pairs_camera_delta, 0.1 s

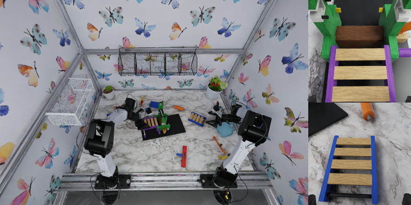R 408 113 965, -76 5 64, 46 -66 60, 94. L -49 133 913, 70 34 63, 21 75 -63, 94. Camera 881, 0 -63 -78

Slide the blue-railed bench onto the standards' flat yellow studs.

R: position x=+1 y=+10 z=+5 rotation rx=+6.8 ry=-3.6 rz=+4.8 grip=+1 | L: position x=+0 y=+0 z=+0 rotation rx=+0.0 ry=+0.0 rz=+0.1 grip=+1
